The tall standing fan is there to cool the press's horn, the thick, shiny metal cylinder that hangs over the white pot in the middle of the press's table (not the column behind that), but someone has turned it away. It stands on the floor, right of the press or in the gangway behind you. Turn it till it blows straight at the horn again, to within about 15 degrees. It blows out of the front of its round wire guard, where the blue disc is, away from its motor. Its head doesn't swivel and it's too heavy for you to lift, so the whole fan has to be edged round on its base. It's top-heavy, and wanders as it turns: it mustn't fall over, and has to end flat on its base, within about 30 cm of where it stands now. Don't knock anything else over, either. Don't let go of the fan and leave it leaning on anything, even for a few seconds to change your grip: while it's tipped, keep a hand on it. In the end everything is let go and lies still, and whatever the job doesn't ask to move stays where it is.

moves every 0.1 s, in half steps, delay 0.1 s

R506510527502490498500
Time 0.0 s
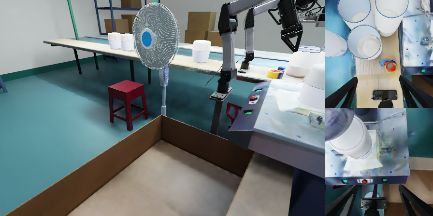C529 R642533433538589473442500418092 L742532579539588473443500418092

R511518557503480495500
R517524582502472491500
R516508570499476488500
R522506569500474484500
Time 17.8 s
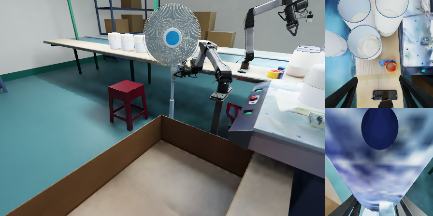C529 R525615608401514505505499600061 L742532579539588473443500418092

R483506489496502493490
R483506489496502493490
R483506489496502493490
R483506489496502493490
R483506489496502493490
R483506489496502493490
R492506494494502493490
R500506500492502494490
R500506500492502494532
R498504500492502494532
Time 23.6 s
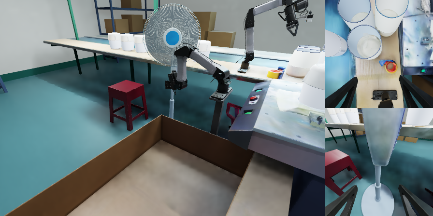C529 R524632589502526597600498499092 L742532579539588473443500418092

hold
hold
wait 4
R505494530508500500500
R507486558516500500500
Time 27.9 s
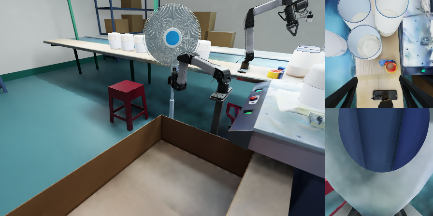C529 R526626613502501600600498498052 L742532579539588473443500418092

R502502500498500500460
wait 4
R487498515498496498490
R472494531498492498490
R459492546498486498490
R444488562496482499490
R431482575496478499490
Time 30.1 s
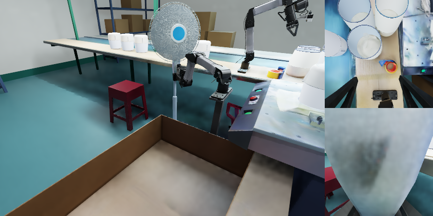C529 R531622631471499596596497529052 L742532579539588473443500418092

R526508525486468501490
R524506523485470499490
R519506522487470497490
R524506525487472497490
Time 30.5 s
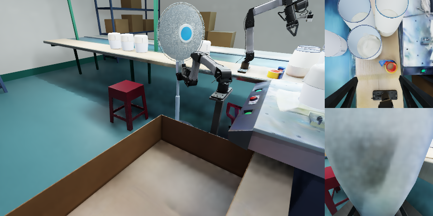C529 R538623633459499591591499541052 L742532579539588473443500418092

R533504529487474499490
R535502535487476499490
R534500540489478498490
R522504517492490500490
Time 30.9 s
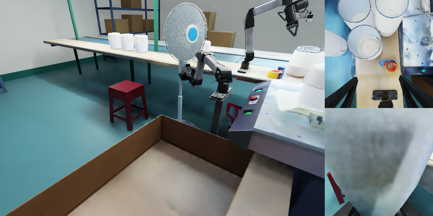C529 R545623634445501583583499555052 L742532579539588473443500418092

R513506495494502501490
R511512475496514501490
R502512463498518500490
R502506463498520500490
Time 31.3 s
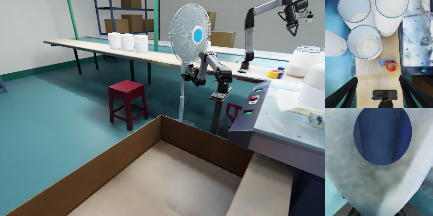C529 R550625631441501580580500559052 L742532579539588473443500418092

R501502469496522501490
R494502483494520501490
R491500486497516503490
R486498491498510502490
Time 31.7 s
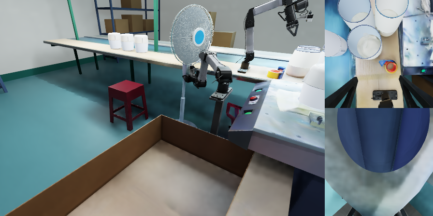C529 R553626627445501584584500555052 L742532579539588473443500418092

R483502489498508502490
R483502489496508501490
R483502489497508503490
R484498493498508502490
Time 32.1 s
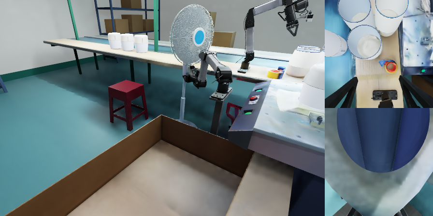C529 R553626627446501584584500554052 L742532579539588473443500418092

R482498494498506502490
R482500494498506502490
R482500494498506502490
R482500492498506502490
R482502492498506500490
R482502492498506500490
R491500496498502500490
R500500500
R500502498498500500540
R498502498498500500540
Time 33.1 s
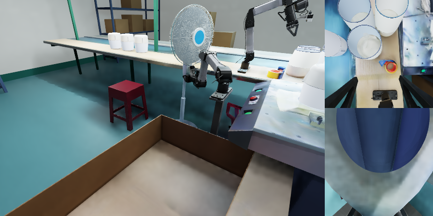C529 R553626627447501585585500553054 L742532579539588473443500418092

R498502498498500500535
hold
R503498503
R503498503
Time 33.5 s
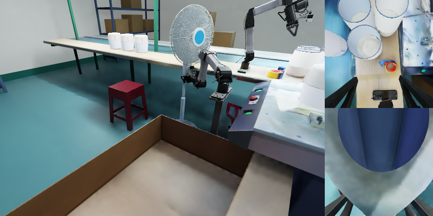C529 R552626626446502584584500554092 L742532579539588473443500418092

R503498503
R518508480491502496500
R532516454484502491500
R532508460488502491500
R536488469493500489500
R540476477500500490500
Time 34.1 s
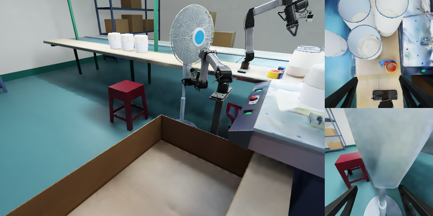C529 R554633618447514584585505553092 L742532579539588473443500418092

R542480470499498488500
R529480483502496489500
R521484485502496491500
R518482488502494491500
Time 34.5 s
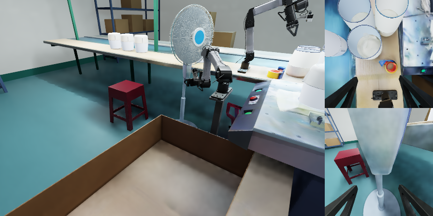C529 R560634612449521583586505551092 L742532579539588473443500418092

R519482485502494491500
R520482489505496493500
R519480492505496493500
R515482493505496493500
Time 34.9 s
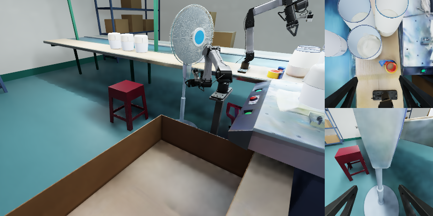C529 R562635609449525582586504552092 L742532579539588473443500418092

R515480494505496495500
R516478496505496495500
R514478499505496495500
R513478503507496496500
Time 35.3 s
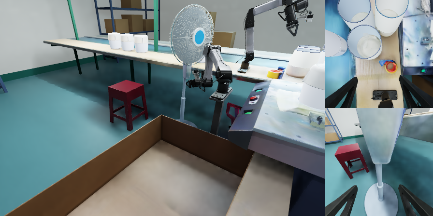C529 R563636606450528582586504551092 L742532579539588473443500418092

R508476506509494496500
R508476506510494498500
R506476507510496498500
R508476508508496498500
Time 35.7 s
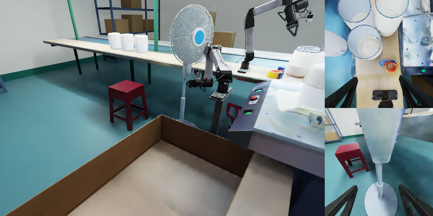C529 R563636606449528581585504552092 L742532579539588473443500418092

R506478509508496498500
R503482505506498499500
R498492502
hold
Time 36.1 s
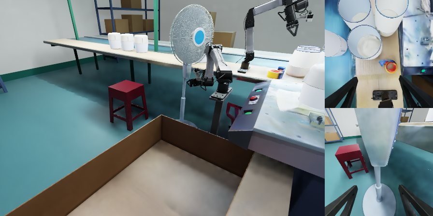C529 R564633607449526582585501553092 L742532579539588473443500418092

hold
hold
hold
hold
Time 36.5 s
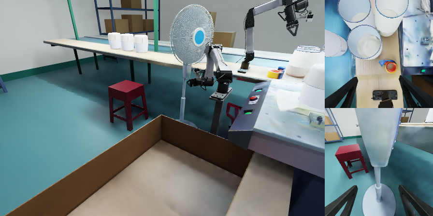C529 R564633607449526582585501553092 L742532579539588473443500418092

hold
hold
hold
hold
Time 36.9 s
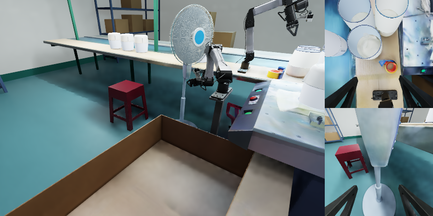C529 R564633607449526582585501553092 L742532579539588473443500418092

hold
hold
hold
hold
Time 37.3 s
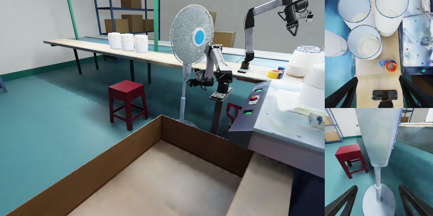C529 R564633607449526582585501553092 L742532579539588473443500418092

done
